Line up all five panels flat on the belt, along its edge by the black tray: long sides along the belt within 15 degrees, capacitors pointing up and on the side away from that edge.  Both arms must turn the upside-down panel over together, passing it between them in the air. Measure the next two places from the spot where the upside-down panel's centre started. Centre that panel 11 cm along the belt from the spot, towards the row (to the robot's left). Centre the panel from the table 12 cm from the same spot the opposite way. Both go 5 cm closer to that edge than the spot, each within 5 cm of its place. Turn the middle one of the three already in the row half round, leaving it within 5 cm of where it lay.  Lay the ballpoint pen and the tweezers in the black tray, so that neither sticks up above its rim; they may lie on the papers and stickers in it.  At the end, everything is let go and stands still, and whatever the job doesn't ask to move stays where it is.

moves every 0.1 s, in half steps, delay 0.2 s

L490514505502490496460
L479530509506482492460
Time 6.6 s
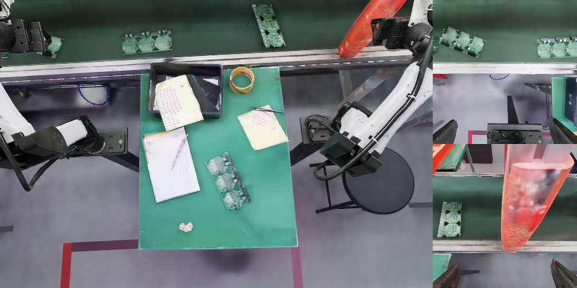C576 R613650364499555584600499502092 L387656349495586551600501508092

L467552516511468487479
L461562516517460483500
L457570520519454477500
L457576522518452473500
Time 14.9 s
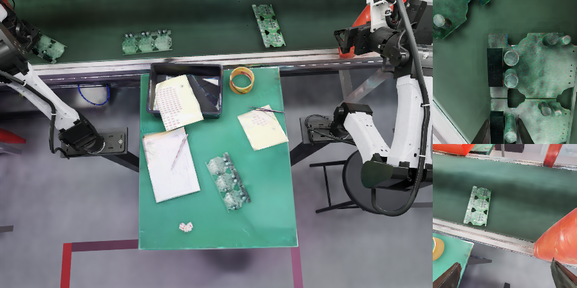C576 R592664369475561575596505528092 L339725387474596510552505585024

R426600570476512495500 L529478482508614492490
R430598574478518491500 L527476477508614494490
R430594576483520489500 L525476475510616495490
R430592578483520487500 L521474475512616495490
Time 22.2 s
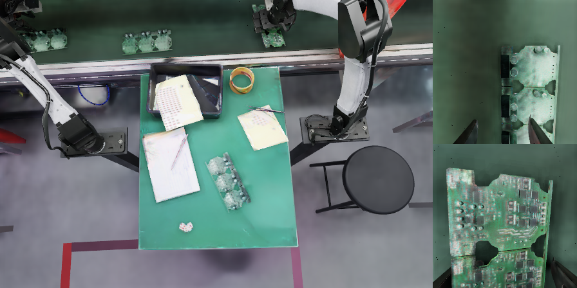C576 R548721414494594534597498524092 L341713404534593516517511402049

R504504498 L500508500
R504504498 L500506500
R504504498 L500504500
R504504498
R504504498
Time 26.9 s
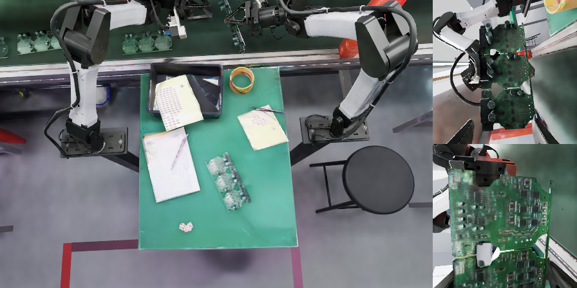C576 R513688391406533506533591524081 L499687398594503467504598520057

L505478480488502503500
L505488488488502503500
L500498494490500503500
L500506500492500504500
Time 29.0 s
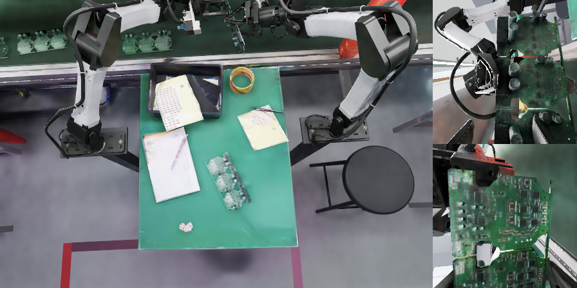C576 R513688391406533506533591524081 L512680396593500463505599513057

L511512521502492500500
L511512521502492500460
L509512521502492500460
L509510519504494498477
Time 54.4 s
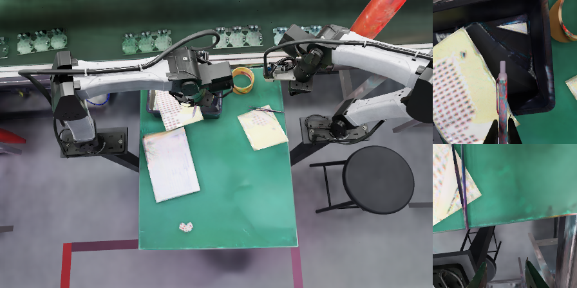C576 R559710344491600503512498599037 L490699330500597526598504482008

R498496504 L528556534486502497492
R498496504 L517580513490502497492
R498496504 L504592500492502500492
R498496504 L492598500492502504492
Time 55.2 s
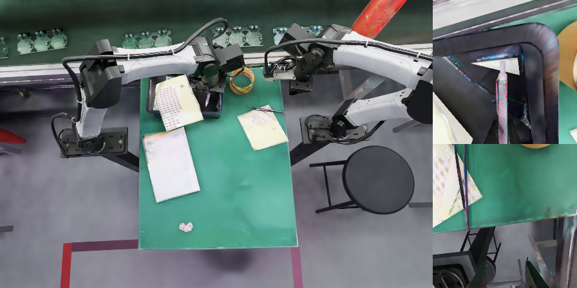C576 R559709344490599504511498599037 L497719343501598517598502483008

L502510504
L502506504
L504504504
L504504504
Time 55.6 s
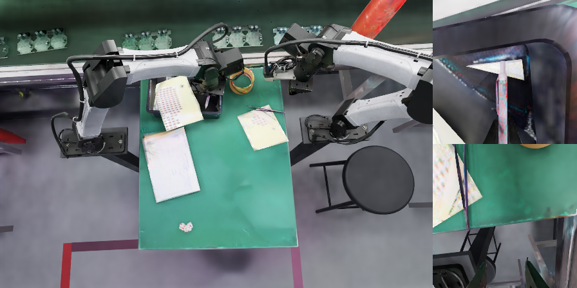C576 R559709344490599504511498599037 L496723343500599517598503482008

L502504504
L504502504
L504502502
hold
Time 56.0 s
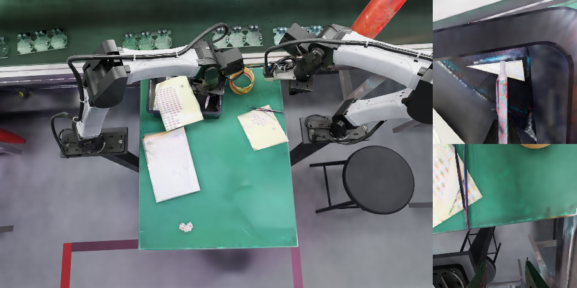C576 R559709344489599504511498599037 L496723343499599517598504483008

hold
hold
L502500498498500498514
L502500498498500498509
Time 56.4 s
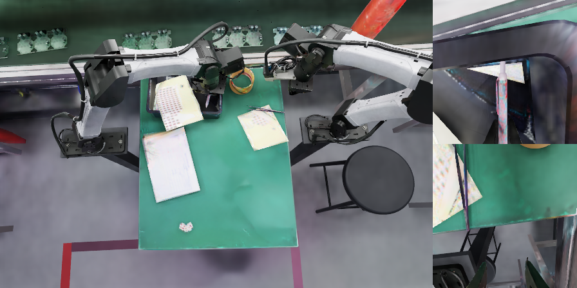C576 R559709344489599504511498599037 L497723344500599517599503483008

L498500498498500500506
L498496502
L498496504
L500496504
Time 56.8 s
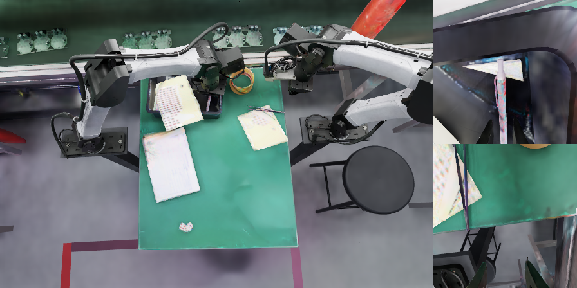C576 R559709344489599504511498599037 L497724343500599515599503483017

L500496502
L500496502
L500496502
L502472502
L502448502
L510406507
L514374507504500494500
R483506485 L506374506507502490500
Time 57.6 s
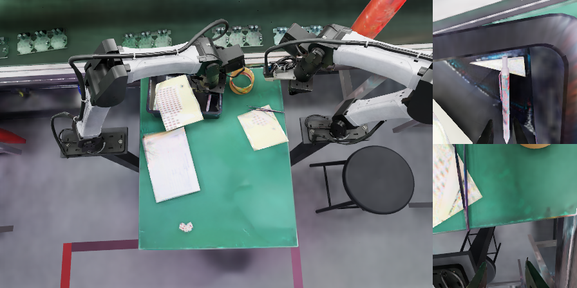C576 R559709344489599504511498599037 L496720343497599513598505483017

R466512468498500498500 L494390504509504490500
R443522447 L456422494512508493500
R430532434 L432434490517514487500
R441530443498508496500 L399446482523518489540
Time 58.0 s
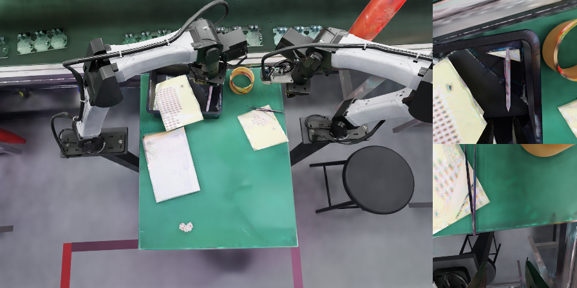C576 R555709340489599503509497600037 L495704342497599514598505483017

R458524458500512496500 L383456480524520493540
R477514481502514498500 L373468477524522495540
R486508495502510498500 L371474479526524495535
R494506502502508498500 L369474479526524497524
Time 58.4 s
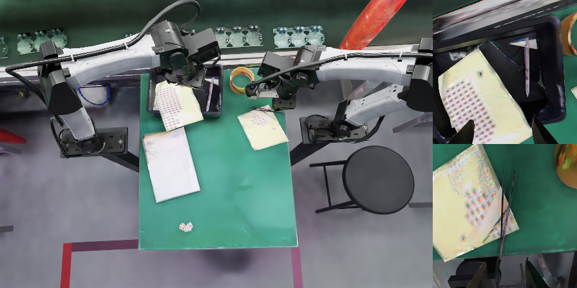C576 R546713331489599502508498600037 L480696338506597522597500476062

R496508502 L369474481528524498507
R496508502 L379478483526524497500
R496508502 L385482484526522497500
R498506500 L410490489522518499500
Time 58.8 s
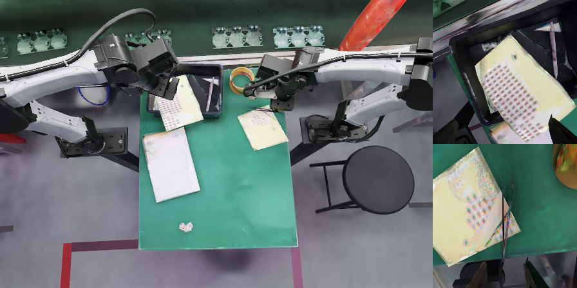C576 R545713331489599503512498599037 L459691333513594531594498465091

L430496492516516503500
L458506500510510507500
L474510501506506508500
L484512501506504508500
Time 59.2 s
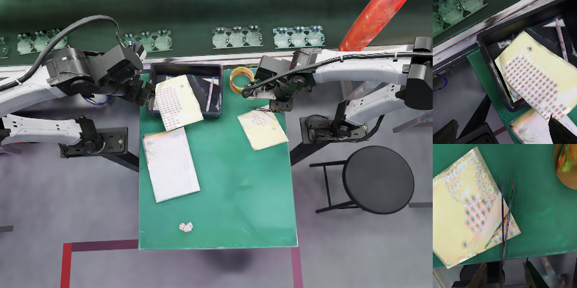C576 R545714331490599504512497599037 L446688331521590539591497458091

L486510501504502508500
L486510501504502506500
L488510501504502506500
L490508499
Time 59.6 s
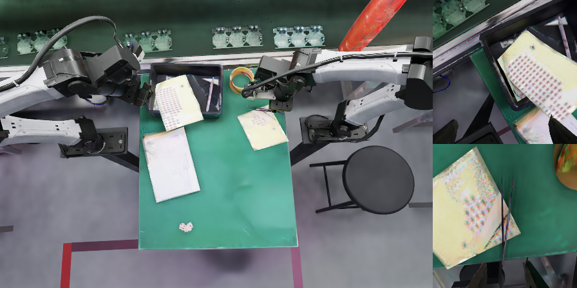C576 R545714331491599504512497599037 L444688331520590539590499457091

L496502500
hold
hold
hold
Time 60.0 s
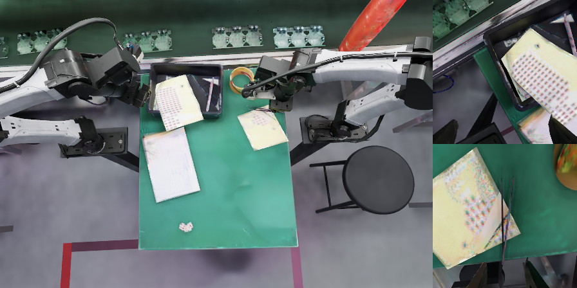C576 R545714331490599504512497599037 L443689332518590541590502457091

hold
R484516501500502500500
R466530500500506500500
R462540498498508498500
R466540498498510498500
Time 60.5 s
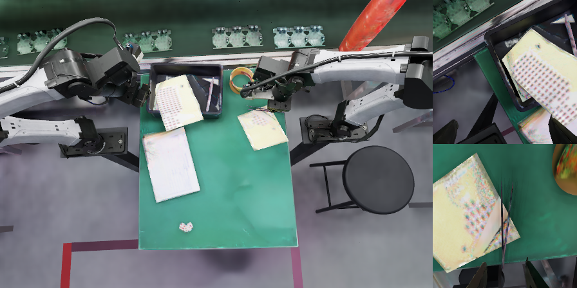C576 R542715331489599504512497599037 L443689332518589541590502457091

R480524499500508498500
R496512500500506498500
R502512502
R502520502
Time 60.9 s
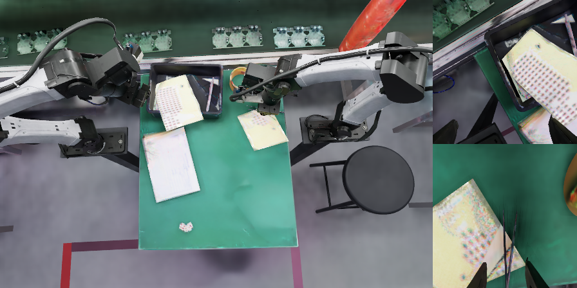C576 R537721331490599504515498599037 L443689332518589541590502457091

R508530500
R518538497498502494500
R524534497496502492500
R526526499497502490500
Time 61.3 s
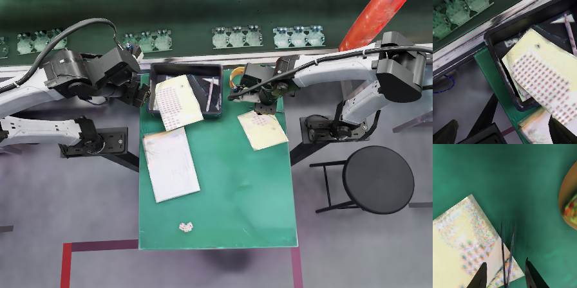C576 R534722332486599505516497599037 L443689332518589541590502456091

R524518501498502492500
R522516499498502492500
R522514499498502494500
R522514499498502494500
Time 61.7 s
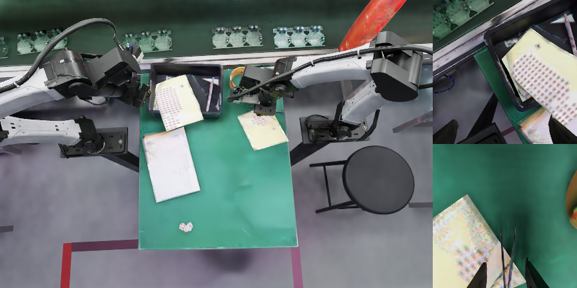C576 R534724332488599505516497599037 L443689332518589541590502456091

R522514499498502494500
R520514499498502494500
R518512499
R514508501
R510506501
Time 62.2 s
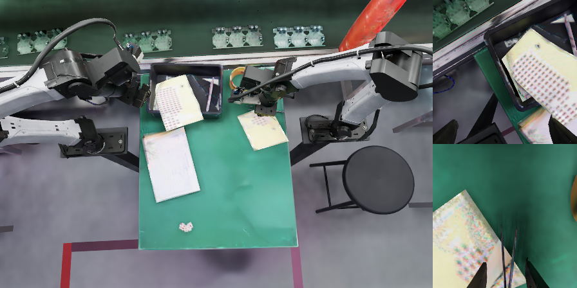C576 R535725331489599505516497599037 L443689332518589541590502456091

R510504501
R510504501
R510504501
R508504500
R508504498
R508504500
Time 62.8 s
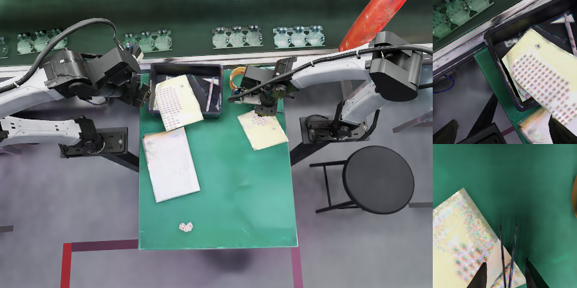C576 R536726331489599504517498599037 L443689332518589541590502457091

R508502500
R506498500
R504498500500498498463
R502498500500498498463
R502498498500498498486
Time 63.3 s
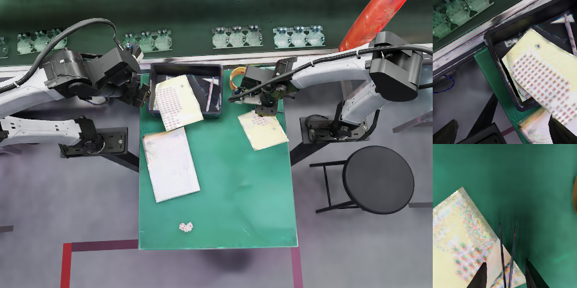C576 R536726332489599504517498599026 L443689332518589541590502457091

R500498496500498500488
R500498496500498500488
R500498496500498500488
R494474498
R490450499500500500490
R467424510502512504490
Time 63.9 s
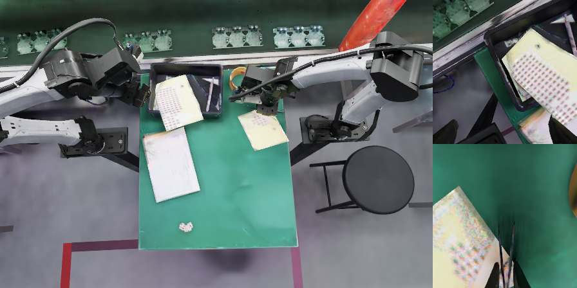C576 R537726332490599505517497598012 L443689332518589541590502457091

R427400524505526514490
R396382536509546521490
R388380542509562519490
R377402543507570512490
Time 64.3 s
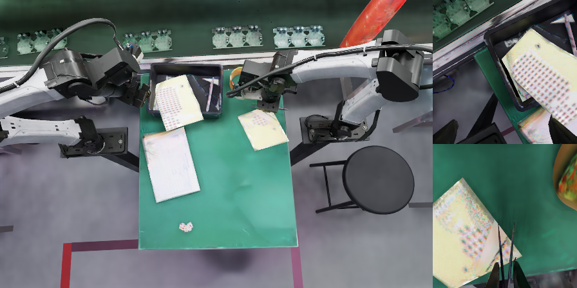C576 R537717333497600504524497597012 L443689332518589541590502457091

R369418543504572508490
R370444539502568506490
R370458535502564506490
R376468529504558506490
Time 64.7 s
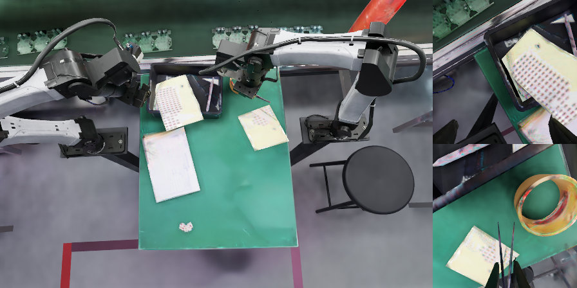C576 R521704341500600508554494584012 L443689332518589541590502457091

R378472527504554508490
R385476522505550512490
R389480518505546516490
R411496511505538516490
